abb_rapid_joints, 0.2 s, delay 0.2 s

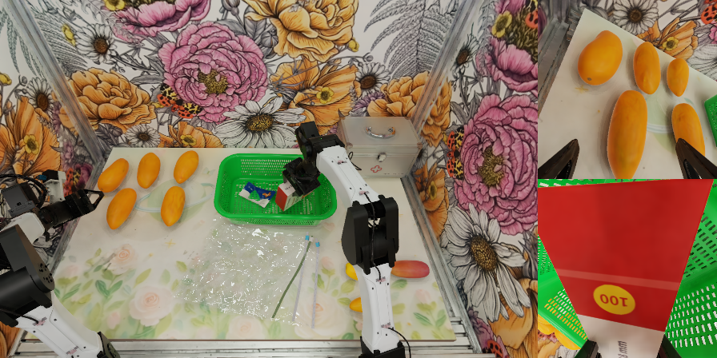R joints 16 128 121 -66 -14 69, 476 -131 129, 23 31 -92, -74 -56 -37, 44. L joints 35 106 68 -9 43 1, 438 470 122, 80 -27 -53, 2 -87 49, 89. Camera -136 -47 878, 65 -2 -76, -1 -100 1
T_ROB_R: MoveAbsJ [15.9,128.2,121.5,-66.1,-14.3,69.0], vmax, fine, tool0;
T_ROB_R: g_MoveTo 43.9;
T_ROB_L: MoveAbsJ [35.2,105.9,67.6,-9.1,42.7,0.9], vmax, fine, tool0;
T_ROB_L: g_MoveTo 88.7;

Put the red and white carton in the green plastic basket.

T_ROB_R: MoveAbsJ [16.4,131.3,121.3,-66.9,-13.8,68.0], vmax, fine, tool0;
T_ROB_R: g_MoveTo 33.9;
T_ROB_L: g_MoveTo 88.5;
